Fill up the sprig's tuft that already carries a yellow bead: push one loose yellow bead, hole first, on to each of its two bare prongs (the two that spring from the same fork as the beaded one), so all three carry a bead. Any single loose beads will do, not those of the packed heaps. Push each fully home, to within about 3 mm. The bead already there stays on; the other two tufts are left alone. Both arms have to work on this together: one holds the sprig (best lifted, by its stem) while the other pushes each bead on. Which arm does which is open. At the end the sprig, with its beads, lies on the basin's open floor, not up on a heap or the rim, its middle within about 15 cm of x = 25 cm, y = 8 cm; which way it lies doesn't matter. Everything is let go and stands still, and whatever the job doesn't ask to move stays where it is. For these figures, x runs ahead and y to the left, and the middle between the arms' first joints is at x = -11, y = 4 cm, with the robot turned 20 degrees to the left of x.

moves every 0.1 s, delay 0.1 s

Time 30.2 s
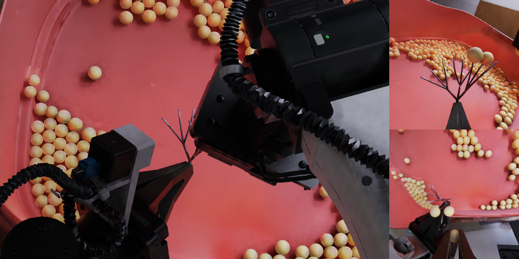C572 R504660298475597507590525464010 L495679300569526568573470438000

R491489502505496503500
R491491503505496503500
R493491502505497503500
R494491503504498503500
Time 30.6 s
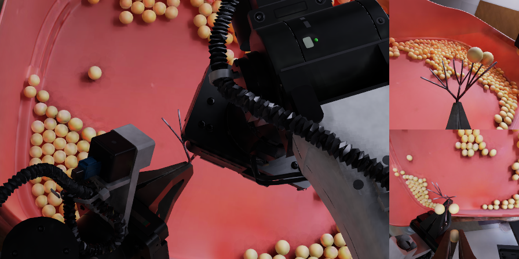C572 R502659297475597506591526467010 L495679300569526568573470438000

R495490503504498503500
R495489504505499503500
R495489504505499503500
R495489504505499503500
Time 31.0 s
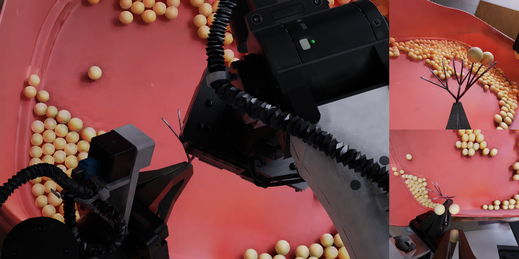C572 R502660297475597506591525467010 L495679300569526568573470438000

R496489503504499503500
R497490502504499502500
R498491501503499502500
R498492501
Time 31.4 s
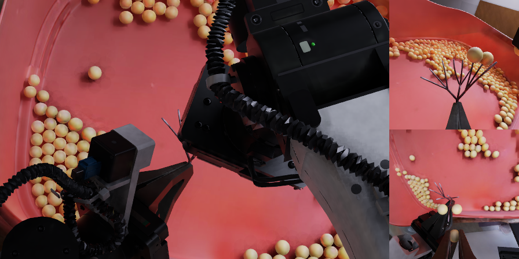C572 R502659298475596508591527468010 L495679300569526568573470438000

R498495501
R498497502
R498498501
R499499501
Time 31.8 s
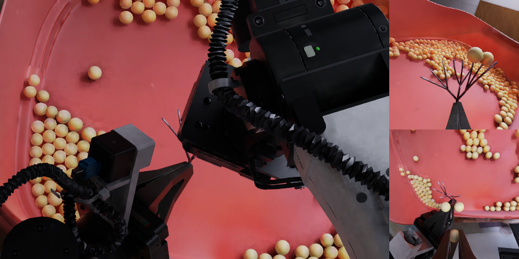C572 R501657298474596510591528469010 L495679300569526568573470438000

hold
hold
hold
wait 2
R499502501499500500490
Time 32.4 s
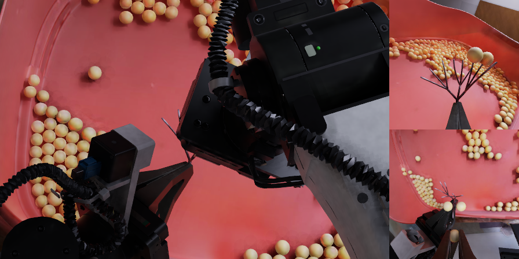C572 R501657298473596510591529469010 L495679300569526568573470438000

R498504502
R498505502
R498508502
R497510502
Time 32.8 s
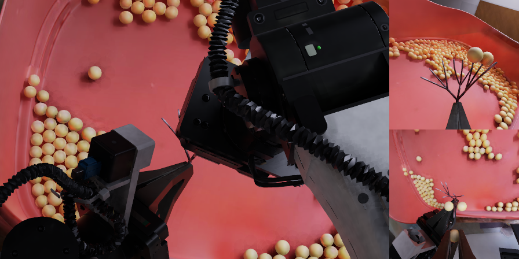C572 R501657298473596511591529470010 L495679300569526568573470438000

R497512502
R497514502
R497515500
R498516499497501499491
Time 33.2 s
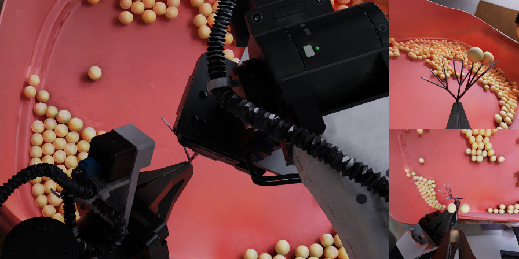C572 R500656299472595513590531471010 L495679300569526568573470438000

R499516498496501498491
R500516497496501498491
R500515497496501498491
R501515498496501498491
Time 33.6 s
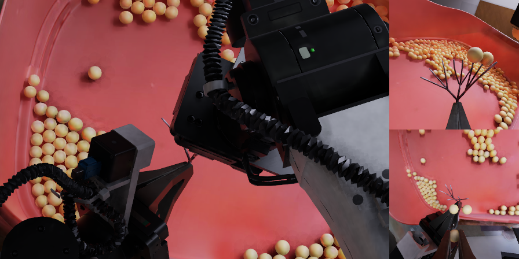C572 R500657299472595513591531471010 L495679300569526568573470438000

R501512498496501498491
R501509500497502499491
R501507500
R501504499
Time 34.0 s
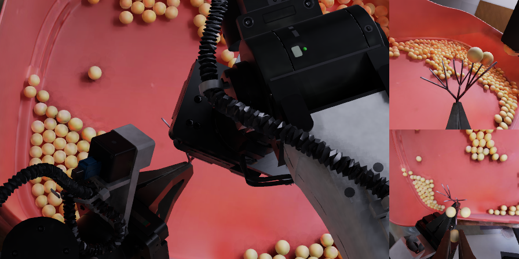C572 R499660299472596510591530470010 L495679300569526568573470438000

hold
hold
hold
R500502500
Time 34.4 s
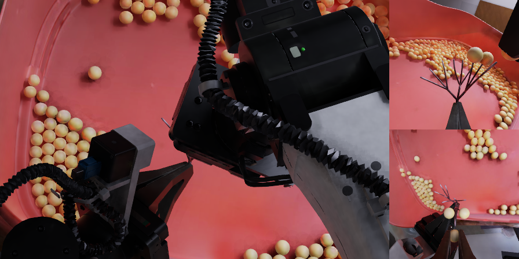C572 R499660299472596510591529469010 L495679300569526568573470438000

R500503501
R500505501
R499505501
R499506502
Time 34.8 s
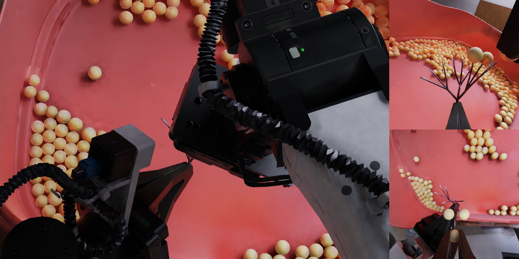C572 R500661299473596510590529469010 L495680300569527568573470438000

R499506501
R498506501
R498506501
R498505501
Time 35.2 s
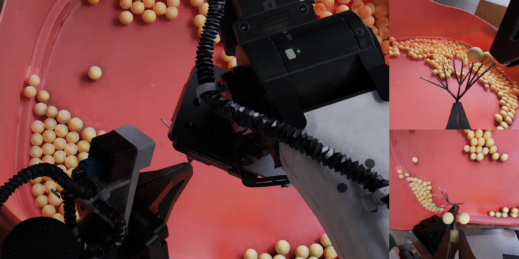C572 R499662299473596510590529469010 L495680299569527568573470438000

R499502500
L500498501
L500497501
L500497501
L500498501
L500497501
L501497501
L500497501
L500497501
L500497501
L501497500
L501497500
L501497501
L500497501
L500497501
L501497500
L501497500
L501497500
L500498501
L500497501
L501497500
L501497500
L501498500
L501498501
R500500500500499500519 L501498500
R500500500500499500519 L501498500
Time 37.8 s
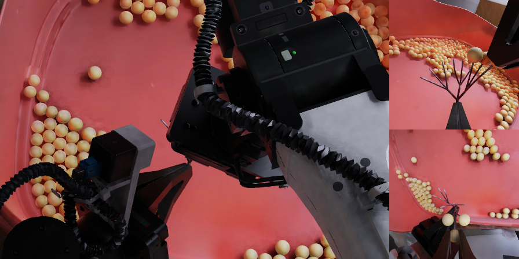C572 R499663299473596510591529469010 L494680299568527567573470438000

R500500500500499500515 L500498500
L500502500
R502499499 L499505499
R502499499 L499505499
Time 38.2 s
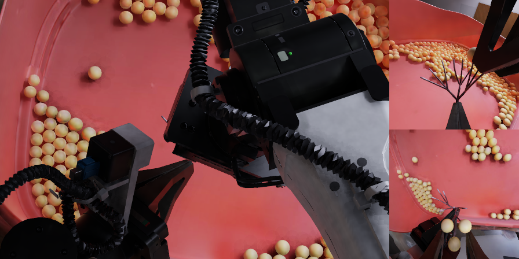C572 R498664300473596510591529469027 L495678300569525568572470438000

R502499499 L499505499
R502499499 L499505499
R502498499 L499504499
R503497499 L499504499
R504491498 L499504499
R504486498 L500504500
R507478497 L500503500
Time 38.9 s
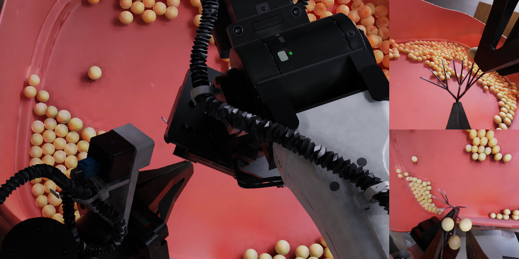C572 R499664299473596510591529470027 L495679300569526568572470438000

R510471498
R516466496503500498500
R521464492505499496500
R532473488509496492500 L500500500498500501500
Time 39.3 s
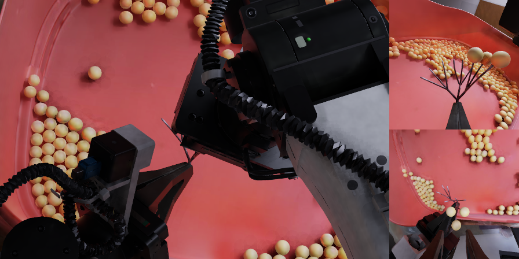C572 R500658300473596510591529471027 L495680300569527568573470438000

R542480486514494489500 L500501501497500503500
R547486486517494487500 L500502501495499506500
R546493489518494486500 L500500502494499508500
R535495497516494488500 L499504502491499512500
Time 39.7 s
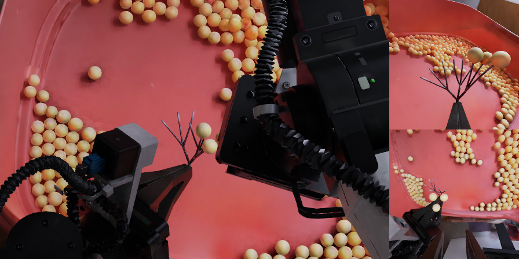C572 R511654294480597516595524478027 L495680299568532566574470439000

R527495503515495490500 L498510501489499516500
R518492507512497493500 L496516500485499521500
R512491508510499495500 L494521498483499524500
R509489507509500497500 L491523498482498526500
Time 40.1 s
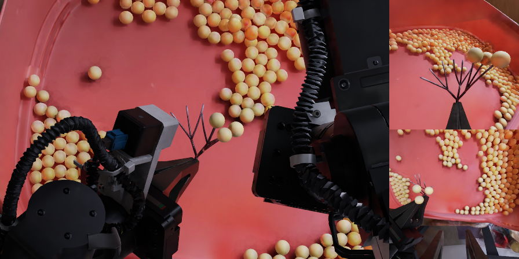C572 R517656292486596522597518485027 L496679301564545562576473441000

R508490506508501498500 L488525497482497527500
R507490505507502498500 L486526495482497527500
R507490504507502498500 L485527495482497527500
R506490503506502499500 L484533494483497526500
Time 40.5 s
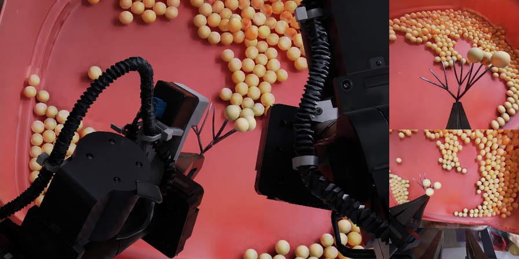C572 R518655293487596525598517486027 L497680302554565554580479444000

R504494502504501499500 L483538493483497525500
R502498502 L482541491485497523500
L484539493487497521500
R500502500 L486536495490498517500
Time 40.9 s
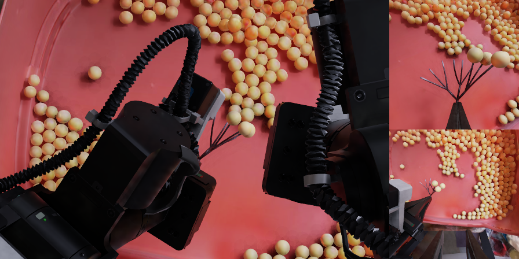C572 R519653294488595530598517486027 L496686301541580543584486447000

R499502500 L488534497493498515500
L489527498495498511500
L491521499497498509500
L493515500499499507500
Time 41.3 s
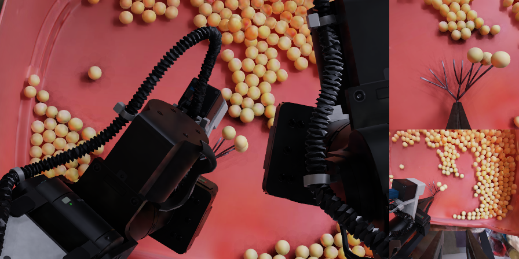C572 R519653294488595530598517486027 L494693300533587537585490448000

L494512501499499506500
L494511501499499506500
L494511501499498506500
L494511501499498506500
L494512501499498506500
L494510500499499505500
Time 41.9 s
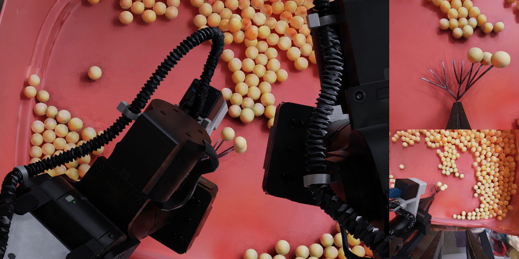C572 R519653294488595530598517486027 L494694300531587537585491448000

L495506500500499503500
L497502501500499502518
L499501500500500501518
L500500500500500500512
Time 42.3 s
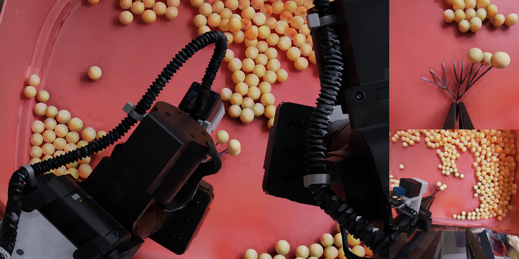C572 R519653294488595530598517486027 L493696300528589537586494449005

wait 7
L500498499
L499496498
L498488496
L496481494
L495471493
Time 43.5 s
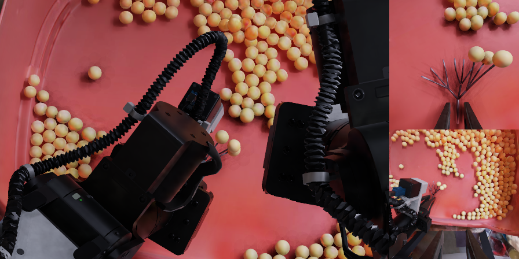C572 R519653294488595530598516486027 L492696299527589536586495449017

L496462494
L498458496502500498500
L499467497502500498500
L498474496
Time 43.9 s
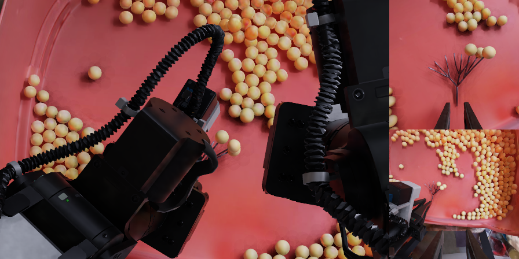C572 R519653294488595530598516486027 L491689298527589536586495449017

L496478495
L497477496
L498473498502500498500
L499473499503500497500
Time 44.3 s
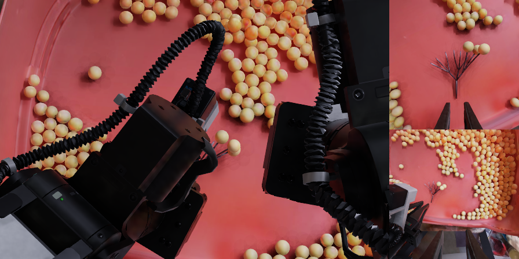C572 R519653294488595530598516486027 L490687297526590535586495449017

L499474499503499497500
L499475499502499498500
L499477499502500498500
L499480500503499497500
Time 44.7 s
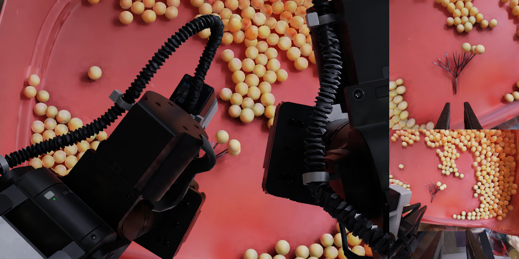C572 R519653294488595530598516486027 L490683296526590535586495449017

L498483499502499498500
L499485499502499498500
L499486499502499498500
L499485500503499497500
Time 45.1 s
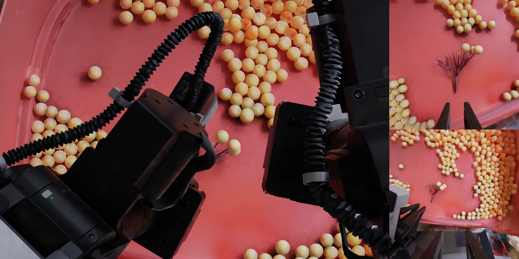C572 R519653294488595530598516486027 L490682296526590535586495449017

L500486501503499497500
L500491501
hold
L499502500
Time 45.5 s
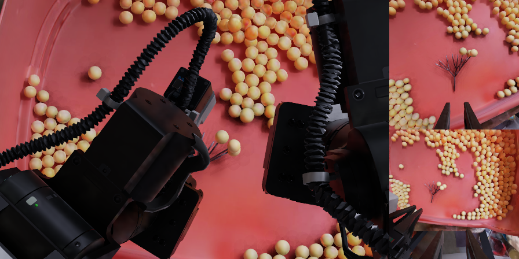C572 R519653294488595530598516486027 L490678296528588537586494449017

L499503500
L499502500
L499502500
L499502500
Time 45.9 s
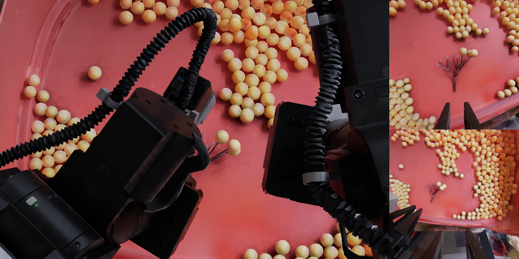C572 R519653294488595530598516486027 L490678296528588537586494449017

L499502500
L500502500
L500502500
L500502500
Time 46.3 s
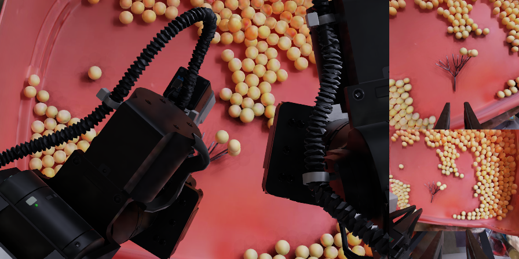C572 R519653294488595530598516486027 L490678296528588537586494449017

L500502500
L500502500
L500502500
L500502500
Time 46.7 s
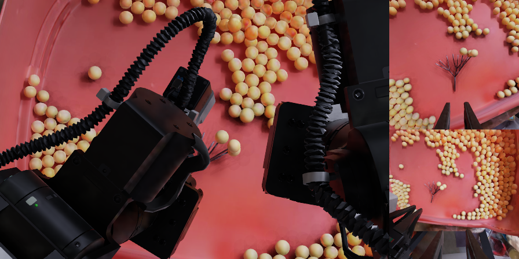C572 R519653294488595530598516486027 L490678296528588537586494449017

L500502500
L500502500
L500502500
L500502500
done
